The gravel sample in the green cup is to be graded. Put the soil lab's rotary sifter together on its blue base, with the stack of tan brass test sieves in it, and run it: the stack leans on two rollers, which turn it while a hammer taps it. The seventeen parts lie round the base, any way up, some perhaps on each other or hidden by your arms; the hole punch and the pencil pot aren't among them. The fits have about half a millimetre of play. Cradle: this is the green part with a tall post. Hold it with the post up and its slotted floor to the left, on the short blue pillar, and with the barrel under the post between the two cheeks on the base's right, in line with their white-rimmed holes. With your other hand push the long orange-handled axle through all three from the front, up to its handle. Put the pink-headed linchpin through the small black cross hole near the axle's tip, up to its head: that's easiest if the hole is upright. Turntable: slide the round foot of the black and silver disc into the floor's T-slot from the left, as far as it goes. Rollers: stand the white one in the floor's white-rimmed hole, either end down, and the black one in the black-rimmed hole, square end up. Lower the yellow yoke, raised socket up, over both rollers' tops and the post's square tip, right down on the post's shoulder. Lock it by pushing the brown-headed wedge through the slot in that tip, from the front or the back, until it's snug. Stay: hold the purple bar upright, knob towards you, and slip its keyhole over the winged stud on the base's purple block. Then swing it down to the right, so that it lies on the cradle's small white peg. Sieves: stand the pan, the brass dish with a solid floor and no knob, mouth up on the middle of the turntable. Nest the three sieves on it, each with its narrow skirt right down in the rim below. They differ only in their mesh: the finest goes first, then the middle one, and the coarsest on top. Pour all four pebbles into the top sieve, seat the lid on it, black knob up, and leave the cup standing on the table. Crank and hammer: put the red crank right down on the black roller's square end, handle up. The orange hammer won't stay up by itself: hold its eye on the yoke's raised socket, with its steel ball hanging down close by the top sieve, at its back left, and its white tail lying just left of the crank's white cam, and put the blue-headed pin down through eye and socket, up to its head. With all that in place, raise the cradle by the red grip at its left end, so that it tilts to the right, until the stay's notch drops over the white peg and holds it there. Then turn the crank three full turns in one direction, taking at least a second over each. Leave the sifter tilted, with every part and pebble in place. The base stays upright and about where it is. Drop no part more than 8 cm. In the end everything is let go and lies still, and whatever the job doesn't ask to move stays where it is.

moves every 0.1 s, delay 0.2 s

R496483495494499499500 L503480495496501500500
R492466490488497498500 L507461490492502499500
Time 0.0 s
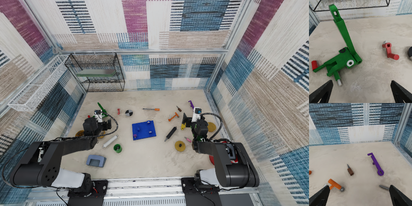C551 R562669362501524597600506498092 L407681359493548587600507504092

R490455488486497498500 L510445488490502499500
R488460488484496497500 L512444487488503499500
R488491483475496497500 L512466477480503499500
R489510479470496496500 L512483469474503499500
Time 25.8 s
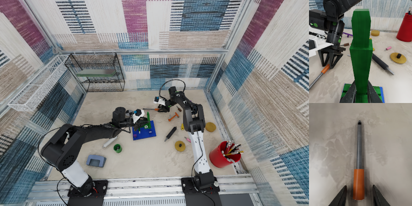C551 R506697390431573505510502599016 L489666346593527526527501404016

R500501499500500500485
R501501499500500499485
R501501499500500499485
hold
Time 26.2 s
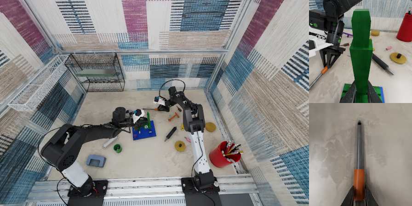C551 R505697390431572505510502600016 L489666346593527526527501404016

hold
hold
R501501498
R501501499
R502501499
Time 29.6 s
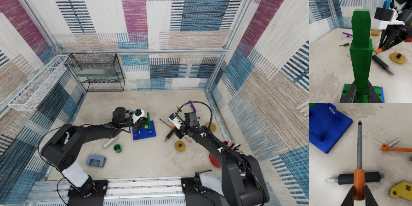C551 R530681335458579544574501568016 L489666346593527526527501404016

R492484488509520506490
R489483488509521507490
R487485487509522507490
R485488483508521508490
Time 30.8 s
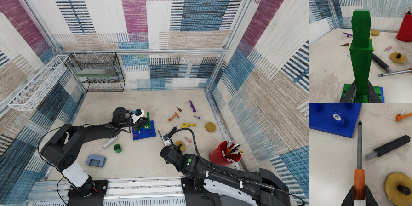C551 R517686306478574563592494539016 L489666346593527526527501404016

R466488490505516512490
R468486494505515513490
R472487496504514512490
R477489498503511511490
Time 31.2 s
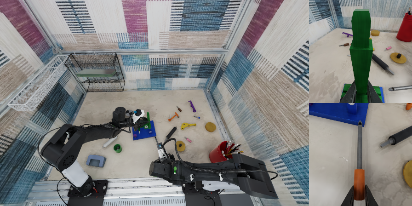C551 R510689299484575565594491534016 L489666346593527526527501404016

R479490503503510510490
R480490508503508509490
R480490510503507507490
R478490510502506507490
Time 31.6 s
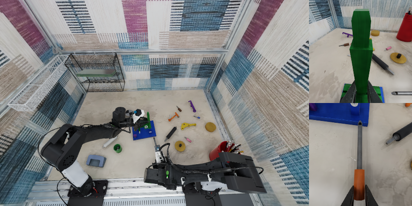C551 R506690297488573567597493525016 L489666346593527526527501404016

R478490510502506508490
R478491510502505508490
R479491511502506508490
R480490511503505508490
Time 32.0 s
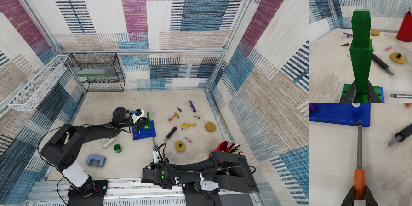C551 R504690298489573568597493523016 L489666346593527526527501404016

R481488509503504508490
R484488508503503508490
R485488508502503508490
R485489507502503508490
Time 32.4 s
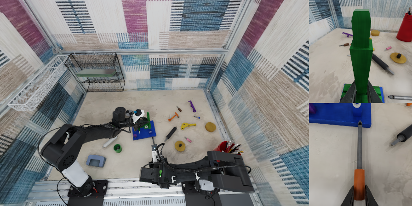C551 R503691299490573568597493522016 L489666346593527526527501404016

R485489507502503508490
R487490506502503507490
R491493504501502504490
R496498502
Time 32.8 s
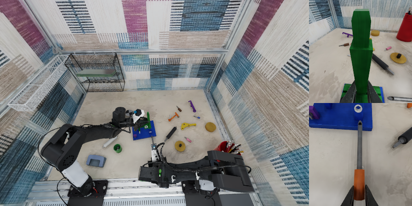C551 R500689300488572569598496520016 L489666346593527526527501404016

R500500501
hold
hold
hold
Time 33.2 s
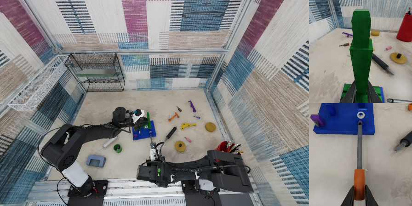C551 R499688301488571570598499518016 L489666346593527526527501404016

hold
L500504501500500501490
L500506501
L500508501499501501490
L501511501
L501513501498501502490
L501515500498501502490
L501515501498501502490
L501515501498501502490
L501514501498501502490
L501513501
L501513501
L501510501
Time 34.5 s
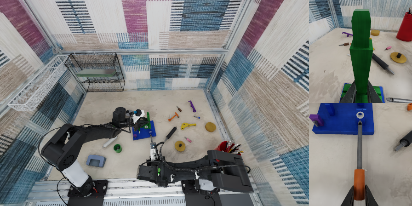C551 R499688301488571570598499518016 L489667346592528526527501404016

L501505501
hold
L501497501
L501497501
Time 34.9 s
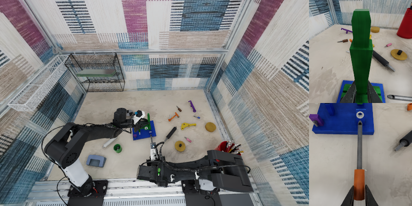C551 R499688301488571570598499518016 L489670346592530525526500403016

L501497501
L501498501
hold
hold
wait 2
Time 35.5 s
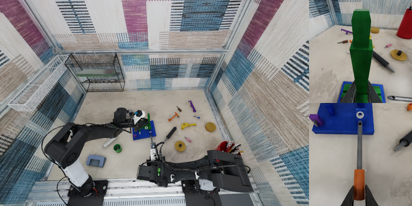C551 R499688301488571570598499518016 L489670346592529525526500403016

L500502500
L500505500501500499490
L500508500
L499509501
L499509500501501498490
L499509499
L499509498
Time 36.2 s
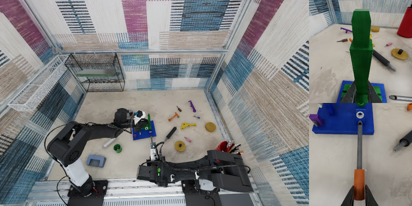C551 R499688301488571570598499518016 L490672346592530524525500403016

L498509498
L497507498
L497508498
L496510498
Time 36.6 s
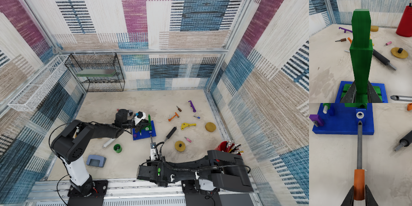C551 R499688301488571570598499518016 L490674346593529522523500403016

L496511498
L495510498
L495508498
L495507498
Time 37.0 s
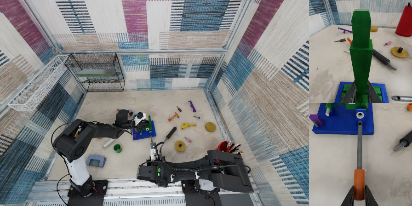C551 R499688301488571570598499518016 L491676346594527522522500403016

L494507498
L494507498
L495507498498498501490
L497505499
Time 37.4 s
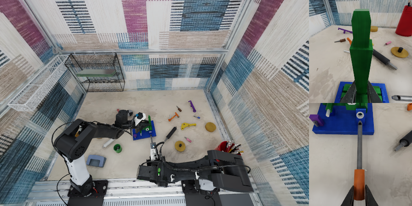C551 R499688301488571570598499518016 L490676346594527522523501403016

L499503499
L500502499
L500502499
hold
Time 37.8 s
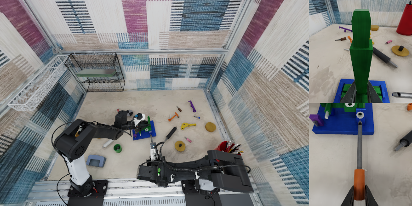C551 R499688301488571570598499518016 L489677346593527523524501403016

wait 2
R499500503
R499500506
R498500508501500499490
R496500507
R495500504
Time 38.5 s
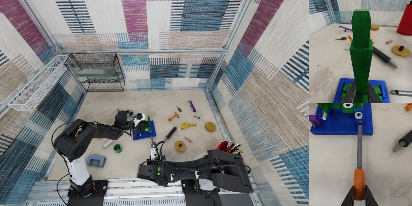C551 R499688302489571570598498517016 L489677346593528523524500403016

R495500502
R495500501
R495500501
R496501501
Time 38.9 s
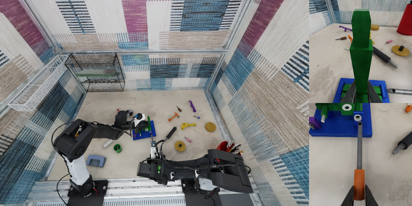C551 R499688303489571570598498518016 L489677346593528523524500403016

R497501501
R497500501
R498499501
R498499501
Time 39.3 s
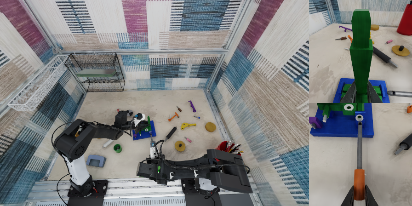C551 R499688303489571570598497518016 L489677346593528523524500403016

R498499501
R499499500
R499499500
hold
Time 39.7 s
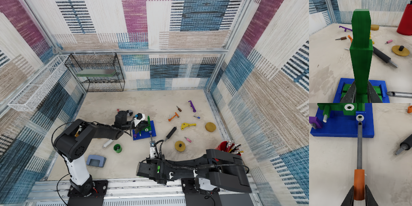C551 R498688303489571570598497518016 L489677346593528523524500403016

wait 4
R500500503
R500500506501500499490
R500500505
R499500503
R499499502
R499499501
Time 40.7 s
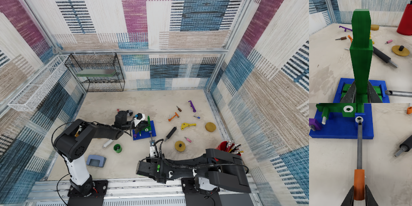C551 R498688304489570570598497518016 L489677346593528523524500403016

hold
hold
hold
hold
hold
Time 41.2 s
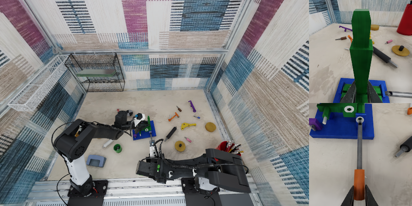C551 R498688304489570570598497519016 L489677346593528523524500403016

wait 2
R500500504
R499500506501501500490
R499500505
R499501502
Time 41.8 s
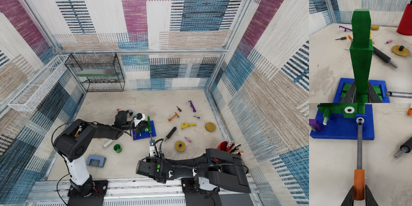C551 R498688305489570570598497518016 L489677346593528523524500403016

hold
hold
hold
hold
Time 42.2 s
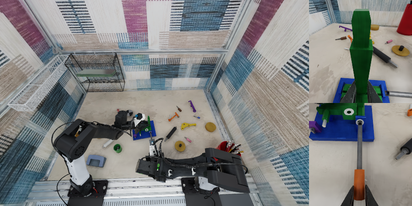C551 R498688306489570571598497518016 L489677346593528523524500403016

R499500503501499499490
R499500506
R498499507500499498490
R498499508
R498499508
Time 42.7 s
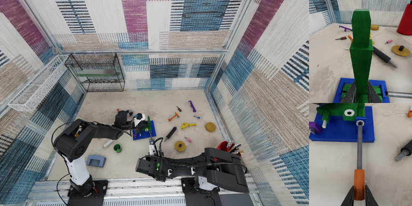C551 R498688307489570571598496518016 L489677346593528523524500403016

R498499507500500499490
R498499504
R498499502
hold
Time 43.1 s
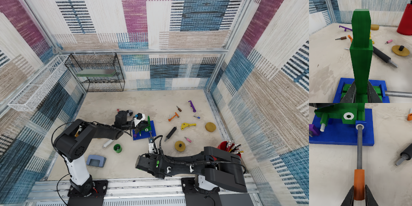C551 R497688309491570571598494518016 L489677346593528523524500403016

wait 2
R498499505
R497499509
R496499512
R496499513
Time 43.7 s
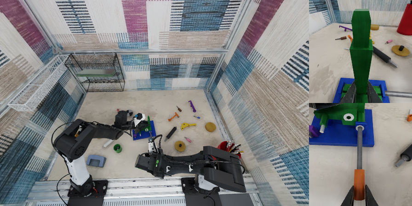C551 R497688310491570571598493518016 L489677346593528523524500403016

R496499513
R496499513
R496499513
R496499513
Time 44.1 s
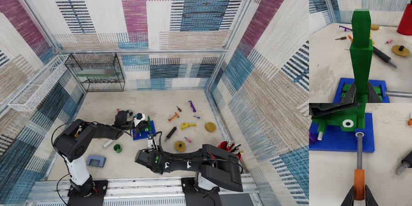C551 R496688314492570571598493518016 L489677346593528523524500403016

R496499513
R495499514
R496499514
R496499514
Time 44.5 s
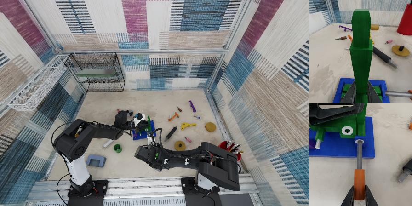C551 R496688318492570571598493518016 L489677346593528523524500403016

R496499513
R496499513
R495499514
R495499514
